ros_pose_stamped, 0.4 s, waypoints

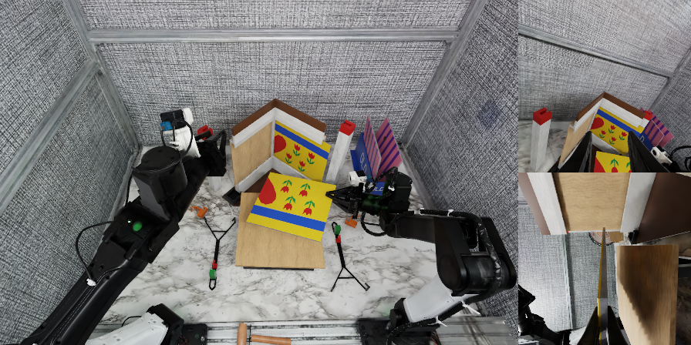R 349 -156 173, 38 92 -14, -6 -12 -99, 6. L 300 153 465, 94 -34 -1, -31 -88 35, 35. Camera -151 66 873, 65 -1 -76, -2 -100 0
right_pose: {position: {x: 0.3493, y: -0.1564, z: 0.1728}, orientation: {x: -0.739, y: 0.148, z: -0.125, w: 0.645}}
right_gripper: {position: 0.0059}
left_pose: {position: {x: 0.2999, y: 0.1534, z: 0.4653}, orientation: {x: 0.711, y: 0.005, z: 0.661, w: 0.241}}
left_gripper: {position: 0.0346}

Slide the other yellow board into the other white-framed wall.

right_pose: {position: {x: 0.3597, y: -0.1365, z: 0.2528}, orientation: {x: -0.660, y: 0.210, z: -0.186, w: 0.697}}
right_gripper: {position: 0.0000}
left_pose: {position: {x: 0.3153, y: 0.1781, z: 0.4653}, orientation: {x: 0.647, y: 0.044, z: 0.709, w: 0.276}}
left_gripper: {position: 0.0339}
